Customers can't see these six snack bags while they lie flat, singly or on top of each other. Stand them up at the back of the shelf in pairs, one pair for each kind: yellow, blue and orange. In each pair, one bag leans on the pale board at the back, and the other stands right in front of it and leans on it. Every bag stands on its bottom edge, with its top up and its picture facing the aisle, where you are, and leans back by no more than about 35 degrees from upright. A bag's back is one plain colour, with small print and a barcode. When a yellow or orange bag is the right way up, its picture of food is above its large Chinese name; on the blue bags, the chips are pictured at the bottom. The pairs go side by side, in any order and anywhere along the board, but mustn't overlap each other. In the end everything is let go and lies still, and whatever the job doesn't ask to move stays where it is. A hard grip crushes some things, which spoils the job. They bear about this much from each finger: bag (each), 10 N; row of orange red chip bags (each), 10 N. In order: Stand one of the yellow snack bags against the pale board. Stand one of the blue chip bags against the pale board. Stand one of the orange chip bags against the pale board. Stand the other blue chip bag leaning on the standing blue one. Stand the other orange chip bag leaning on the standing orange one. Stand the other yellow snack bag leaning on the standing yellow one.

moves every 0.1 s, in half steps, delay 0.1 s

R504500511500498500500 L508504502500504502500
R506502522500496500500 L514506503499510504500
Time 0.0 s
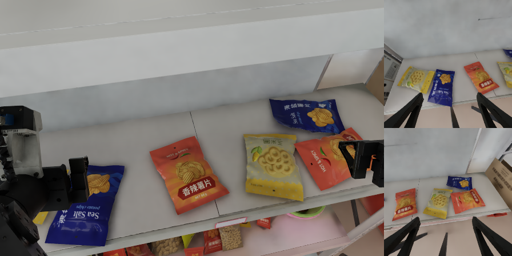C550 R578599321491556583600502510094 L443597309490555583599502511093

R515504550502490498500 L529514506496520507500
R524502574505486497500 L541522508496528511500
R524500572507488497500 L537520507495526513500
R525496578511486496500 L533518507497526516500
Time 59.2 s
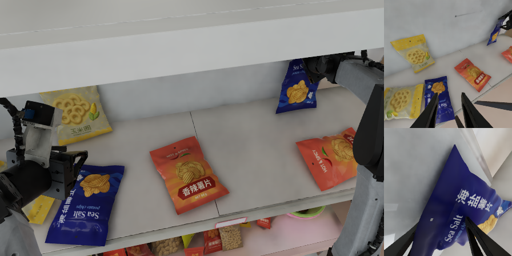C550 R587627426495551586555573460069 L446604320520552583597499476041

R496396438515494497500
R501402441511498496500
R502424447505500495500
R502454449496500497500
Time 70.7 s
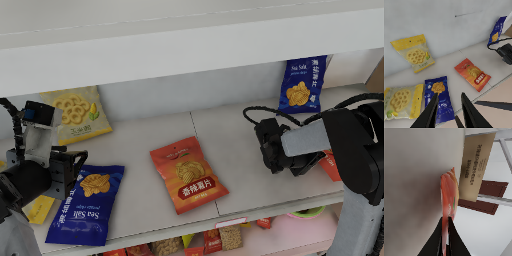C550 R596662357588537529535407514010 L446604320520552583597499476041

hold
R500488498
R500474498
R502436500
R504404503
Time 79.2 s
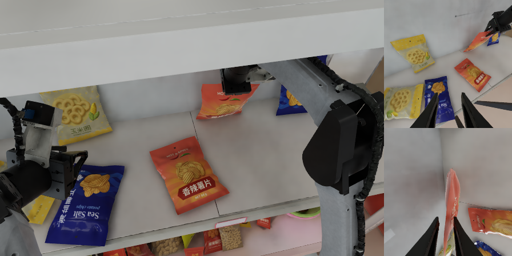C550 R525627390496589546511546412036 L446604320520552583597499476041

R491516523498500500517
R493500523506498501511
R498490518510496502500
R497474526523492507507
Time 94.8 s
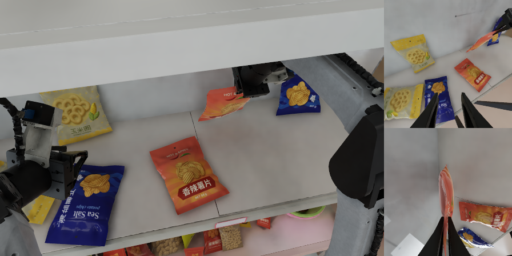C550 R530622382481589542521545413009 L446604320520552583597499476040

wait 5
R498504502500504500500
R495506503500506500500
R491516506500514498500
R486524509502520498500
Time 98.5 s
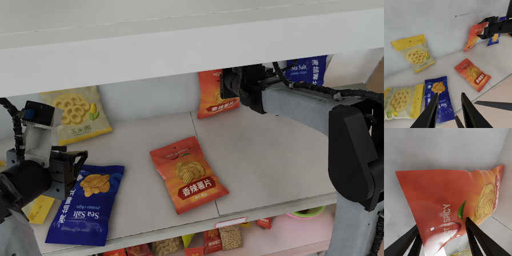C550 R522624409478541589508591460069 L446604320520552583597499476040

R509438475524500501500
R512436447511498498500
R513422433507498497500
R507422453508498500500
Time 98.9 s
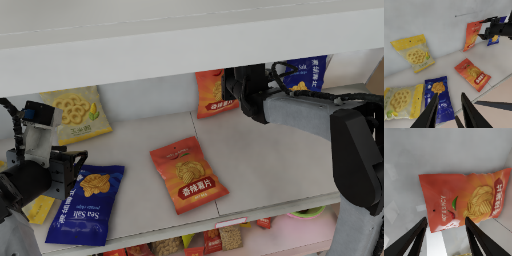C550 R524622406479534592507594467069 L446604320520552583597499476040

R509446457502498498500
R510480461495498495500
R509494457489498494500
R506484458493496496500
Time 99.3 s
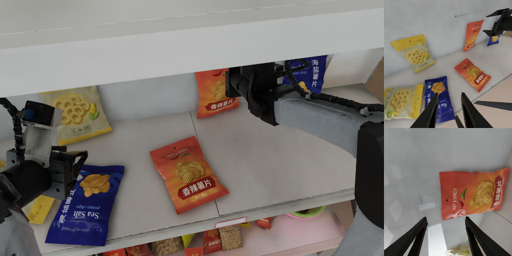C550 R525615399480534592507594467069 L446604320520552583597499476040

R505474464
R506474469498498500500
R505478473496498499500
R503482472
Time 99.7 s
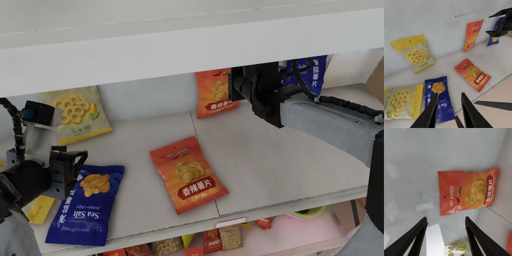C550 R526613396480536591508593465069 L446604320520552583597499476040

R503480472
R503478474498498500500
R504478480
R503480486
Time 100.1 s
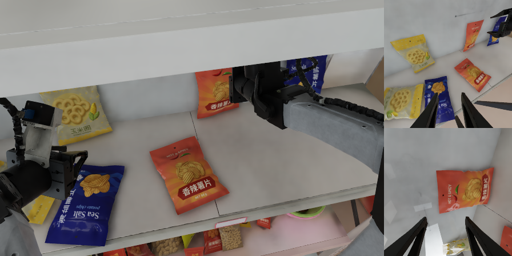C550 R527613393480539590509592462069 L446604320520552583597499476040

R500480490
R500478492
R500476492
R499476494
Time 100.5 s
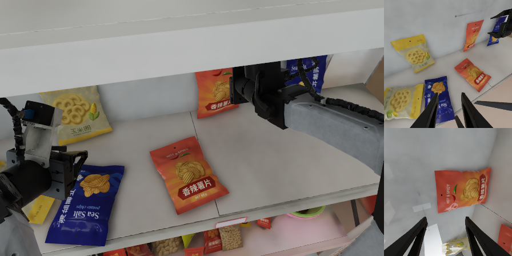C550 R527614392480540589509592461069 L446604320520552583597499476040

R499482496
R498490498
hold
hold
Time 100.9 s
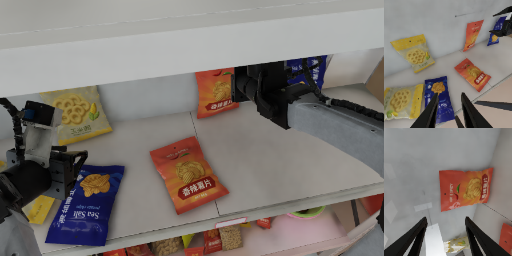C550 R527611392480538590509592463069 L446604320520552583597499476040

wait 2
R493500496503494496500 L493500496500496500500
R485502491505490493500 L485500493500492500500
R472508476510482482500 L466502485500482500500
R462514464514474472500 L448502475500472500500
R455516459519468465500 L435502469500464500500
R451512458522466463500 L430502464500462500500
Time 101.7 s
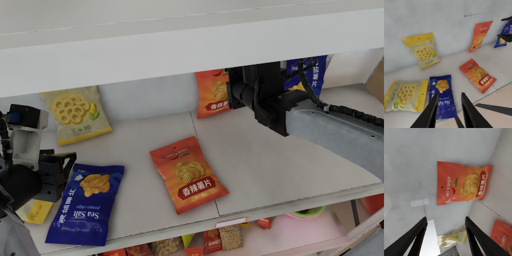C550 R521614386473539588523592467069 L437604317508552585600500491040

R452510462526466462500 L428504461500462500500
R452506462526466462500 L424506461498462498500
R468500475522476472500 L448506473498474498500
R468500475524474472500 L474504487500488498500
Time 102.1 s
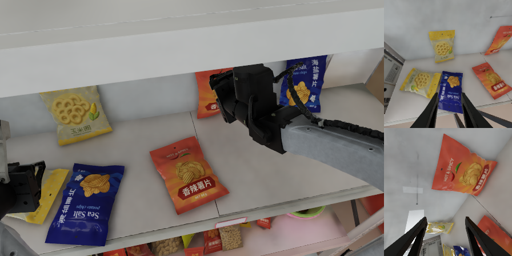C550 R515617380466537586541588478069 L426604312491552585599500511040

R465504471527472469500 L493500496
R456512463527468465500 L496500497
R451512460528466463500
R452510462530466461500
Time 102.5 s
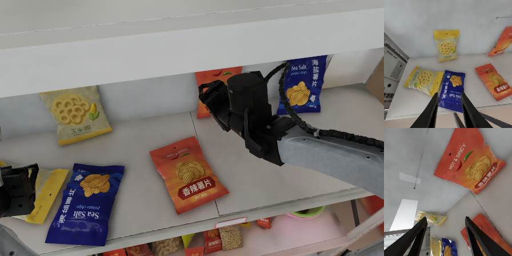C550 R507620373458536583559581495069 L425604311488552585599500514040

R456506463532466462500
R457508461532466462500
R457508461532466462500
R457510461534466464500
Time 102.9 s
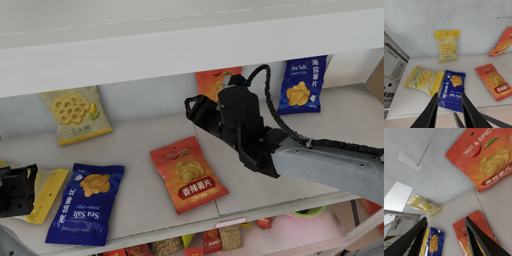C550 R501622367451535580571569513069 L425604310488552585599500514040

R458510463534466464500
R458512463534466464500
R458512463534466464500
R456516463534466464495
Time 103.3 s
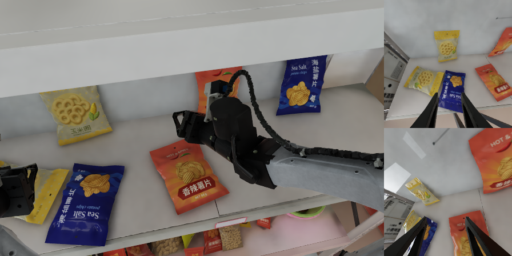C550 R494624360443534575578552535069 L425603310488551585599500514040

R458522463534468462495
R458526463534468462500
R458532465534468462500
R460538468532468462500
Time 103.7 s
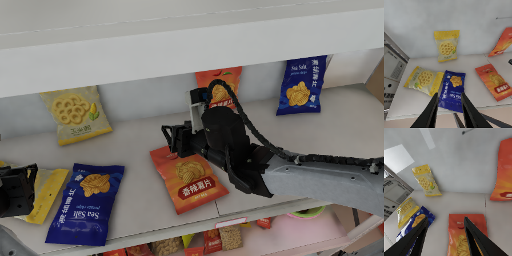C550 R487625354437533570577532555064 L425603311488551585599500514040

R460542468532466462500
R460544466530466461500
R460542464532466462500
R460542464532466462500
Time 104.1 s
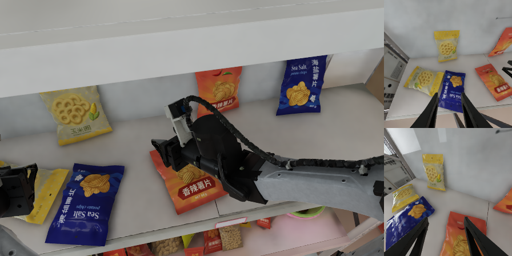C550 R481628348431534564570509570064 L425603311488551585599500514040

R460542466532466462500
R460542468532466462500
R460540468534466464500
R458536467534466464500
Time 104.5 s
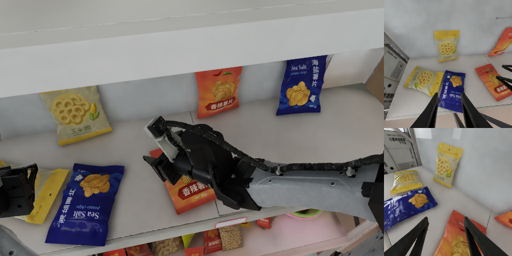C550 R476633341428538558557486581064 L425604311488551585599500514040

R458532467533464466500
R457528469533464466495
R459530469533464466495
R460534468533464466500
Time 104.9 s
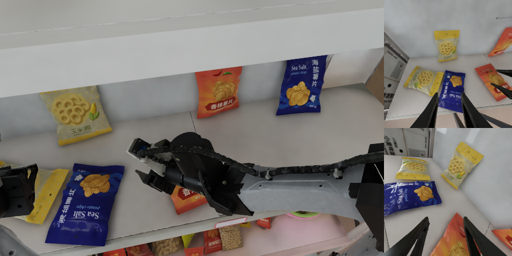C550 R470635335424541551538464585061 L425604311488551585599500514040

R460540466531464465500
R460540466531464465500
R462540466531462465500
R464540466531462465500
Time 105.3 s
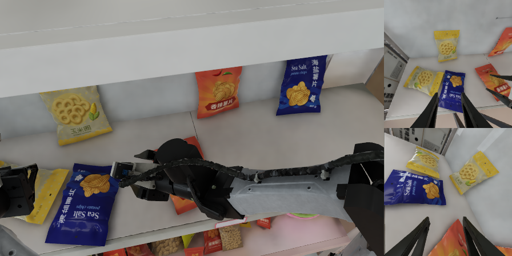C550 R464638330422545545516446583060 L425604310488552585599500514040

R464540466531462465500
R464542464531462465500
R465544462531460465500
R467546463531460465500
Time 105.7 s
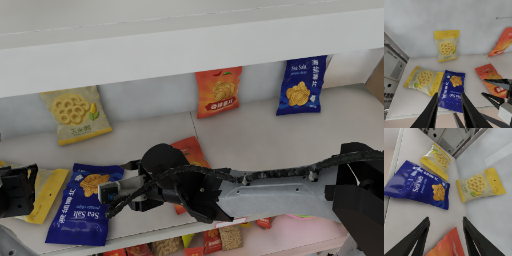C550 R459640324422549538493432573060 L425604310488552585599500514040

R469548463531460467500
R469548463529460467500
R469548463529458467500
R469546463529458467500
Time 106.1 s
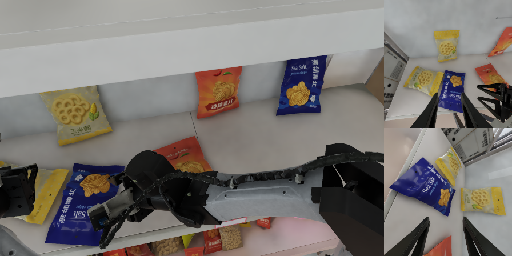C550 R454643319422554532470424558060 L425604310488552585599500514040

R471548462529456467500
R481544472520468473500
R485546473517470475495
R487546475515472476495
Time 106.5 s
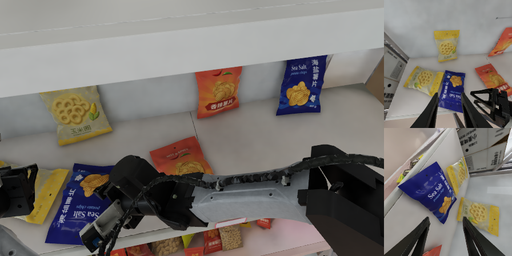C550 R449645314424559526452422540059 L425604310488552585599500514040

R485544475514472478500
R488542479510478482500
R491540482507482483500
R491538484507482485500
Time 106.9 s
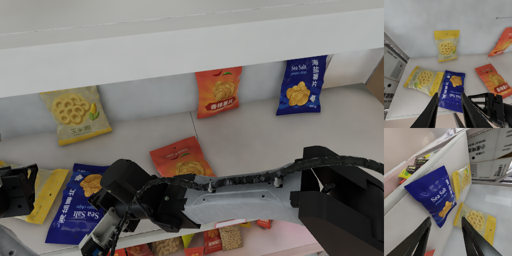C550 R447647311425563522443422528055 L425604310488552585599500514040

R489538484507482485500
R489540482507482483500
R489540482507482483500
R491538484505484485500
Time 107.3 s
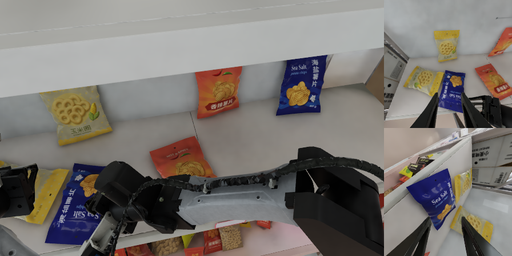C550 R446648309426565520438424519055 L425604310488552585599500514040

R496536489500488488500
R499536494498492489500
R501534496496496491500
R499532496495496493500
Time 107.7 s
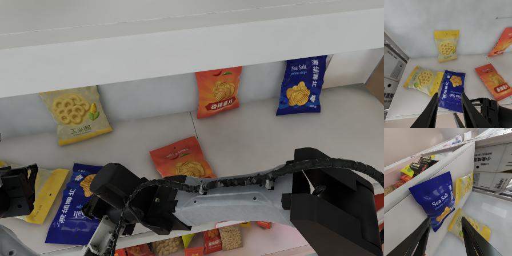C550 R445648308427566518435425514055 L425604310488552585599500514040

R498532498495498493500
R500528498497498493500
R500518498
R500504500
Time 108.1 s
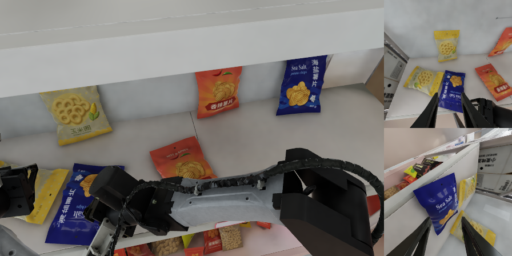C550 R445653307430569516432428514055 L425604310488552585599500514040

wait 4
R502502500501500504500
R504506501500500508500
R508514500503500517500
R515524499504500523500
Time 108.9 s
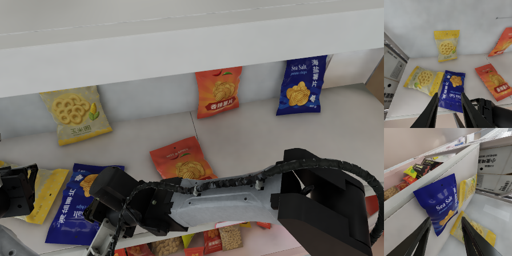C550 R445653307428568516434427514055 L425604310488552585599500514040

R515522497506498532500
R508506502508498540500
R501492506511500547500
R500488510513500549500
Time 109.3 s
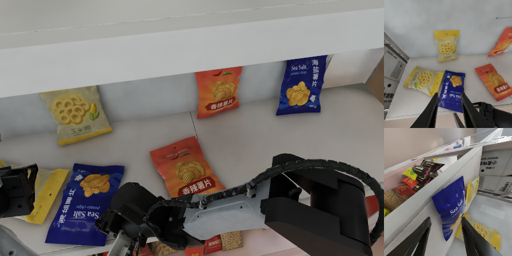C550 R449662305423562516439421512055 L425604310488552585599500514040

R498494510511500547500
R500502510510500541500
R500502508508500534500
R498500508507500528500
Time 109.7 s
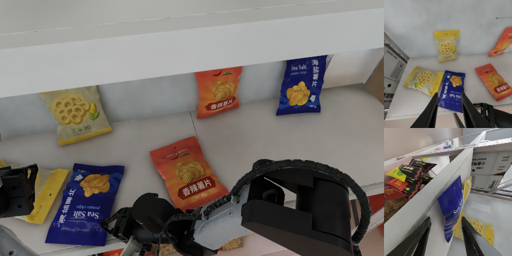C550 R450666305413546517455411508055 L425604310488552585599500514040

R500506508504502519500
R505518507504502513500
R499524506501502506500
R493528505
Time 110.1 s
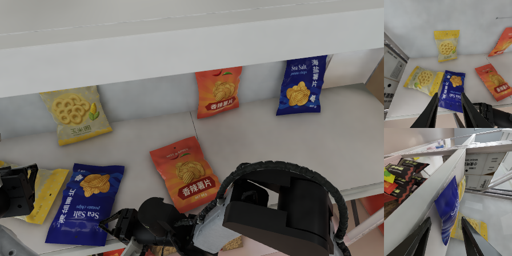C550 R448665306409537518464407505055 L425604310488552585599500514040

R481528504
R469528502497504495500
R465530501497504493500
R465530503496504491500
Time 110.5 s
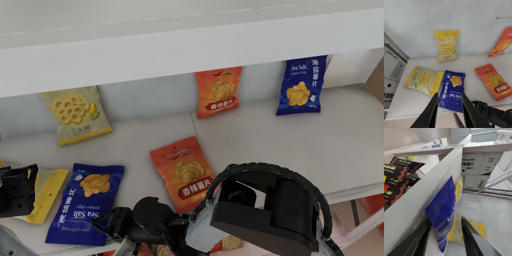C550 R442665307408534518466406504055 L425604310488552585599500514040

R480520498496504491500
R496510497496504489500
R507496497496506491486
R509484498496506491486
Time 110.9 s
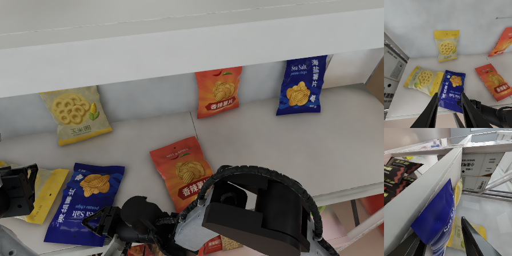C550 R438666308408535517465406504052 L425604310488552585599500514040

R506472499497504493460
R504458501498504498467
R500454502499504504484
R504468499
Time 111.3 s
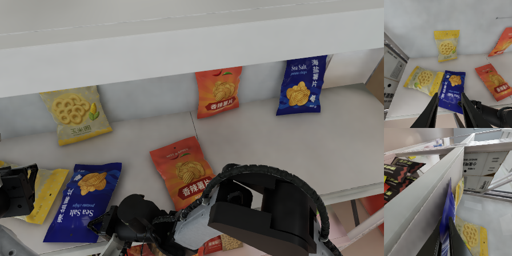C550 R438664308409538518463407505011 L425604310488552585599500514040

R506482499
R506480499
R506480499
R506480499
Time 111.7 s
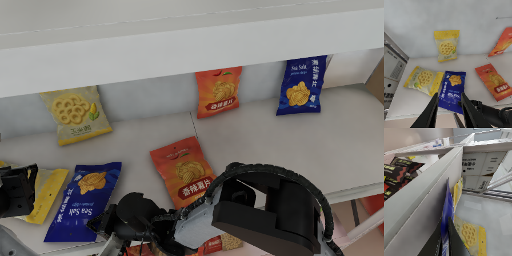C550 R438663308409538518462407505010 L425604310488552585599500514040

R506480499
R504480501
R504482501
R502486500
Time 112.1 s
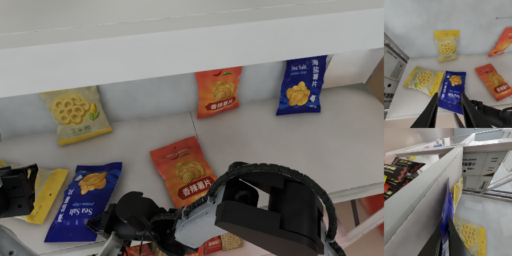C550 R438662307410539518462408506010 L425604310488552585599500514040

R502490500
R502496498
hold
hold
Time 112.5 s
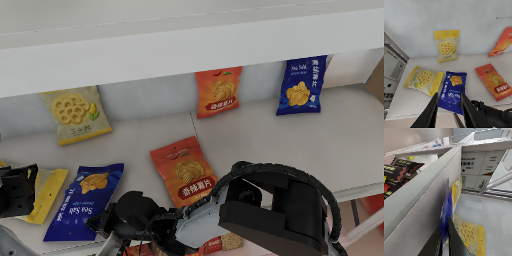C550 R438661307410539518462408507009 L425604310488552585599500514040

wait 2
R500496502
R500496502500500502506
R498496502500500502506
R498496502
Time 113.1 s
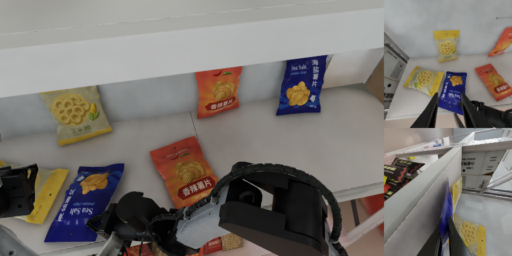C550 R439661307410539519462408507012 L425604310488552585599500514040

R498496502
R498496502
R498496502
R500496502500500500493
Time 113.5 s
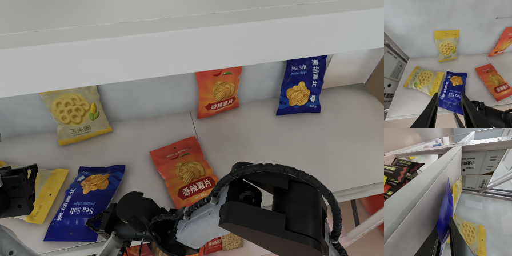C550 R439661307410539519462408507014 L425604310488552585599500514040

R500496502500500500493
hold
hold
hold
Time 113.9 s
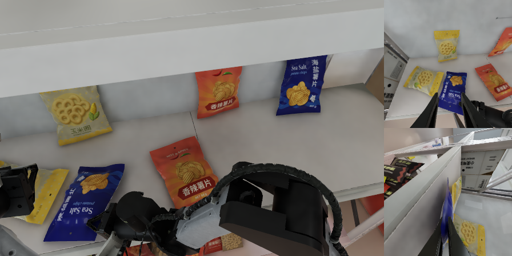C550 R438660307409538519462408507009 L425604310488552585599500514040

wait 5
R500488500
R500474500
R500444502
R499422504
R497420505
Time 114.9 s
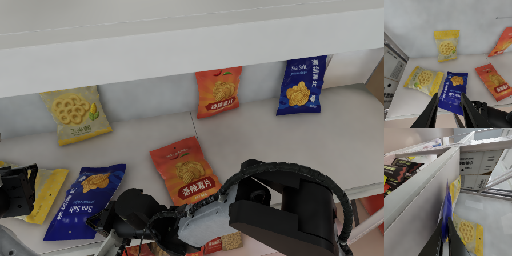C550 R439656307410539519462408507009 L425604310488552585599500514040

R501416506500500502500
R506422509500502500500
R510434510
R522434521498508502500
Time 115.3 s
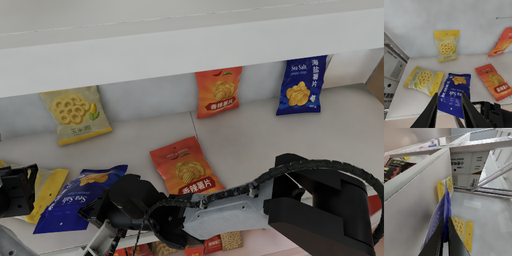C550 R439642307409537519463407507008 L425604310488552585599500514040

R535434531495514505500
R531454529495514505500
R546468536492520509500
R561488541490526508500
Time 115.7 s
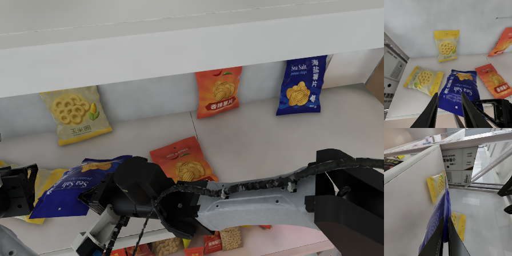C550 R444628310408533523469406511008 L425604310488552585599500514040

R560502538489526506500
R562490547491530515500
R564478549490532520500
R560480547492532521500
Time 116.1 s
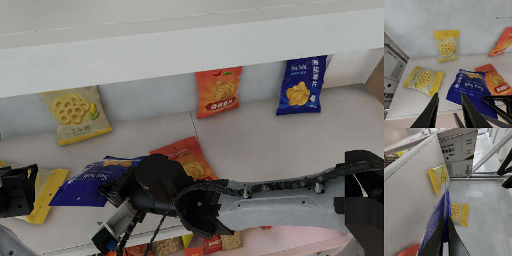C550 R453630315411534531471407520008 L425604310488552585599500514040

R563474551491534525500
R565470554491536527500
R558476548493532525500
R561474551493536527500
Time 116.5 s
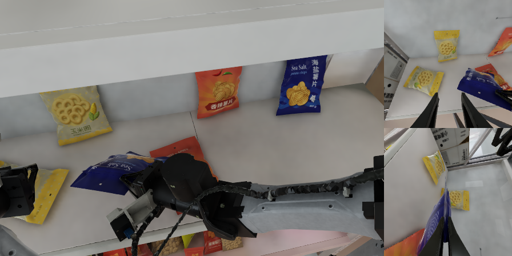C550 R466628322415530544483406531008 L425604310488552585599500514040

R566474550490538529500
R557478542491532523500
R562474547491534525500
R568474550490538529500
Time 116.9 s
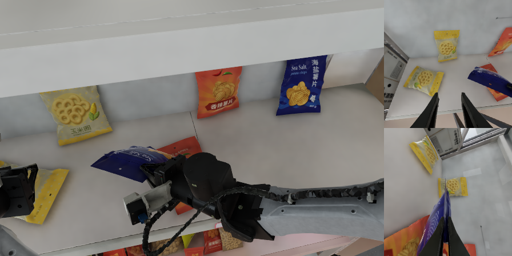C550 R474627326420526554495407537008 L425604310488552585599500514040

R557484542491532523500
R563484543491536525500
R566480546490538529500
R582482551488544530500
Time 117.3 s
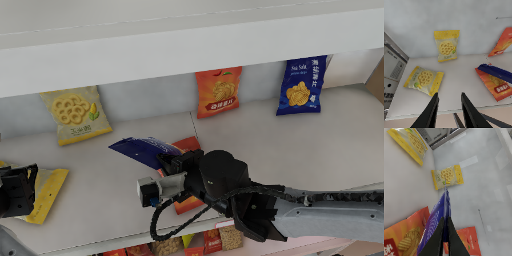C550 R484625332428522566512410543008 L425604310488552585599500514040

R585480556488548532500
R583480553487548534500
R584486551485548534500
R584490549486548532500
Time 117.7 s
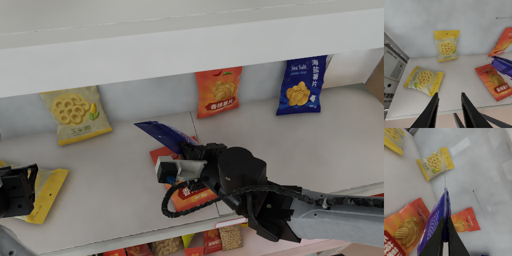C550 R496621340442518579534417544008 L425604310488552585599500514040

R584492547486550532500
R585500543486550530500
R586506541484550529500
R586510541484550527500
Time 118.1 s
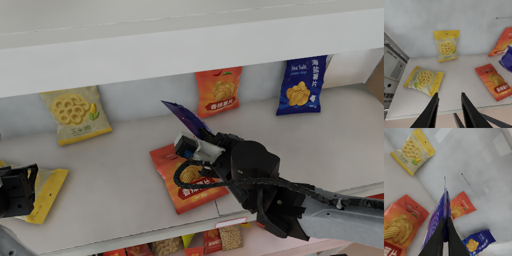C550 R508618346459515590556427538008 L425604310488552585599500514040

R584508539486550528500
R580506538488550528500
R578502538488552528500
R576496538492552529500
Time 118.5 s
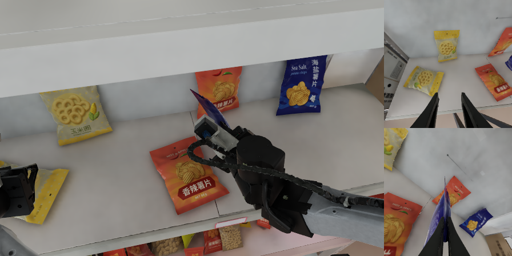C550 R519620351478518596572437529008 L425604310488552585599500514040

R576488538494554531500
R574488537496554530500
R574494537497554528500
R573500535497554526500 L507506507499502496500
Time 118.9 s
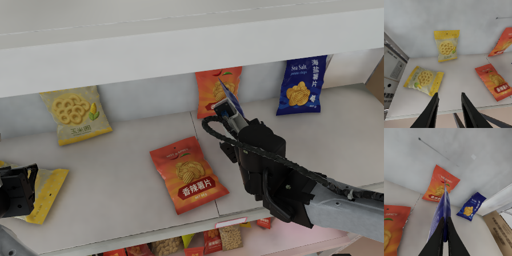C550 R529617356497519598585449513008 L425604310488552585599500514040

R571508534497554524500 L514512513498506491500
R571508532498556522500 L531528529496514479500
R571508532500556520500 L544544543494520468500
R553508523501542515500 L534538535493514472500
